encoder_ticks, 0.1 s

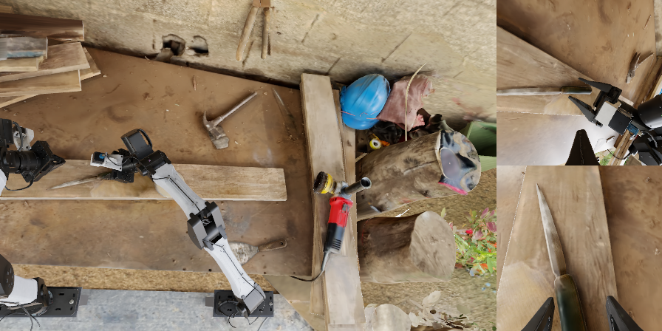R joints 43 157 144 -44 -32 -43, 408 187 50, -2 72 -70, 100 7 5, 51. L joints 13 93 80 -57 35 -33, 373 295 184, 40 -50 -77, 49 -59 64, 0. Camera 14 11 1147, 38 -25 -89, 1 -96 28
2534,3829,3690,1548,1679,1561,51,2196,3110,2959,1398,2451,1672,0

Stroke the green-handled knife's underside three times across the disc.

2539,3858,3685,1563,1694,1565,52,2196,3110,2959,1398,2451,1672,0
